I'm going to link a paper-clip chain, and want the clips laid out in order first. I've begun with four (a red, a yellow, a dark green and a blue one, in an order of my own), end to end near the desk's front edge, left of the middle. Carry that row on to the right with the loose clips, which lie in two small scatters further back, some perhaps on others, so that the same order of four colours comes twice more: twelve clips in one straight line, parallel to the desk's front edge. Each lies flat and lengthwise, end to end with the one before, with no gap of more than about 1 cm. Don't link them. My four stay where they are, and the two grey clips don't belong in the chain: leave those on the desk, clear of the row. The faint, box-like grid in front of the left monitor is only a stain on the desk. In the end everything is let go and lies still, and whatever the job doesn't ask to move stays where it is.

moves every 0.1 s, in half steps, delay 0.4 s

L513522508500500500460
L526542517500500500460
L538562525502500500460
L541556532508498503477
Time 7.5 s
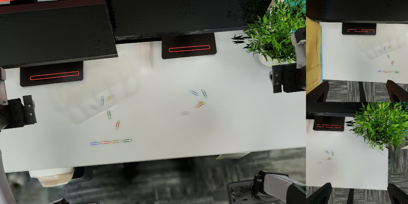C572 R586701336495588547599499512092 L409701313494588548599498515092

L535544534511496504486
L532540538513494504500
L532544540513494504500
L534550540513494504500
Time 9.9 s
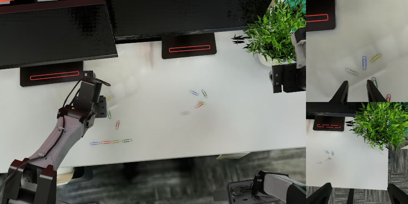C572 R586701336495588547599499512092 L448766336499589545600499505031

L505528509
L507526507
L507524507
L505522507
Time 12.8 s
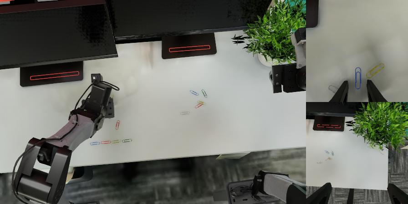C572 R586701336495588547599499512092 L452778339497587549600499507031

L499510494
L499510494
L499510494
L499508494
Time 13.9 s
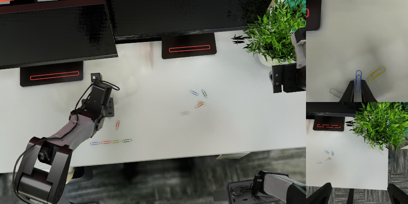C572 R586701336495588547599499512092 L451778340496586550600501508010

L506476501
L506460499
L506462501
L506462501
L506464503
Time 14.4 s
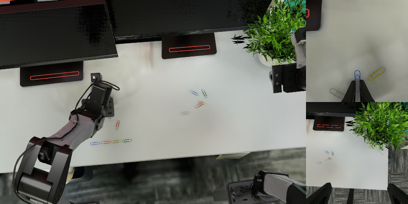C572 R586701336495588547599499512092 L451778340495586550600501508008

L507464505
L507464505
L505464505
L507464507
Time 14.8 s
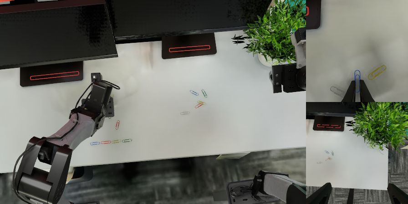C572 R586701336495588547599499512092 L451778340495587548600501508008

L506468513507500497493
L508470522511500496493
L506476521511500496493
L503486515509500497493
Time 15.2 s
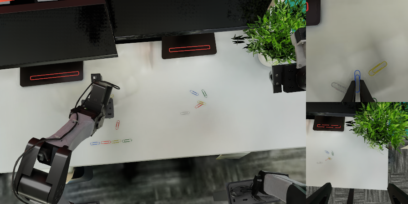C572 R586701336495588547599499512092 L451778338495589545600502507008

L504492513506500499493
L502494513
L502494511
L502496511
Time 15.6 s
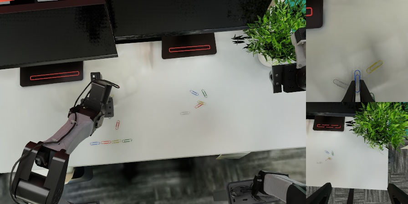C572 R586701336495588547599499512092 L451775338496589546600501507008

L503498509
L501498506
hold
hold
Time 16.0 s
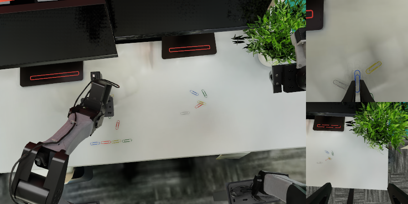C572 R586701336495588547599499512092 L452774339496588547600501507008

hold
hold
hold
L505494493498516500493
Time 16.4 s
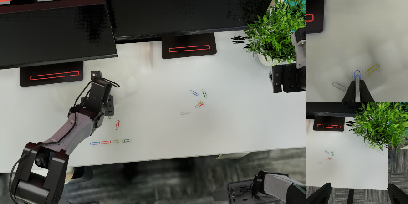C572 R586701336495588547599499512092 L452773340497587548600500507008

L512484488498532500493
L522480477500544500493
L526480466500552500493
L533492449498556502493
L536508435493558505493
L541516428491560505493
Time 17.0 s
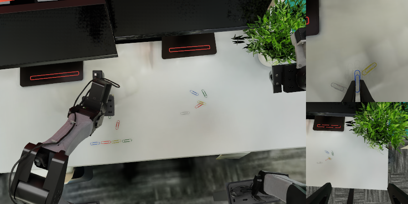C572 R586701336495588547599499512092 L454772340501587549600500499008

L550516423491562505493
L553516420491564503493
L551518418491564503493
L548522413491562505493
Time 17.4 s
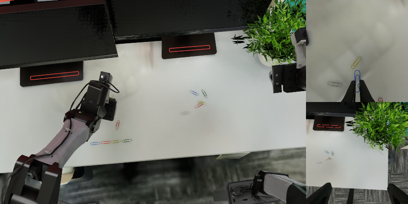C572 R586701336495588547599499512092 L459767336513586550597500475008

L546524411489562504493
L546524411489562504493
L544524410489562504493
L543530408489562506493
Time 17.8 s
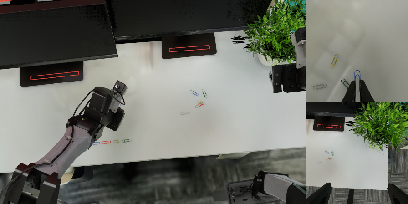C572 R586701336495588547599499512092 L468766329527585545586501448008

L539536407487562506493
L522536423487546506493
L515542427487546506493
L510548431485544505493
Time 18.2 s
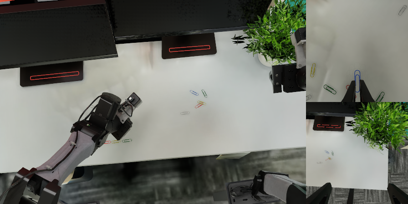C572 R586701336495588547599499512092 L477766321538585537567502426008

L507548434484540507493
L503558436483540507493
L499562439482540509493
L496562442483538507493
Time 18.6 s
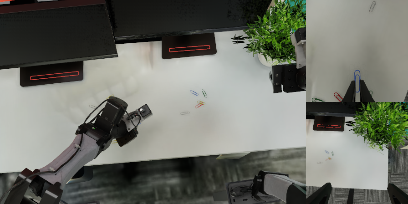C572 R586701336495588547599499512092 L483766316545584529548504413008

L495552448483530507493
L490546454483532505493
L485544459483536505493
L483544460483538505493
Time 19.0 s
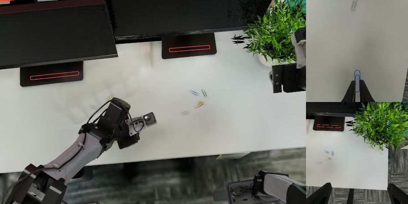C572 R586701336495588547599499512092 L485769312548585521533505406008

L482536466485530503493
L479532470486518502493
L481526470486510502493
L483526471483506503493
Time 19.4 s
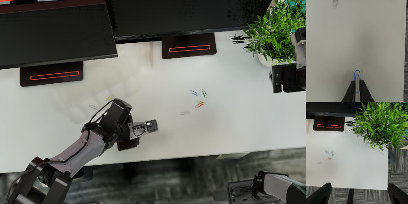C572 R586701336495588547599499512092 L486773309549586513518505402008

L485526471483504503493
L483526471481504503493
L485526471481502503493
L485524471481502503493
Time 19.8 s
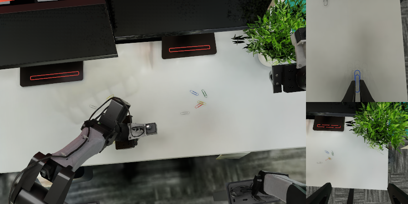C572 R586701336495588547599499512092 L486775309550586510509506401008

L486520475485500503493
L489512480489500502493
L494508487494500501493
L496506489
